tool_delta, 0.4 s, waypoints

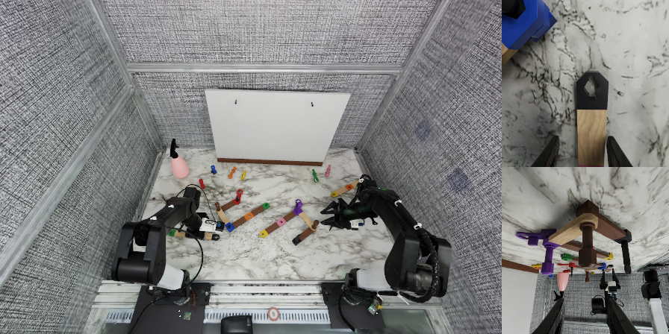R 291 760 368, -69 71 14, -20 0 -98, 40. L -198 863 346, 20 98 0, -11 3 -99, 45. Camera 886, 0 77 64, 100 0 0

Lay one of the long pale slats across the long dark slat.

R500500500500500500499 L499508507497500499499
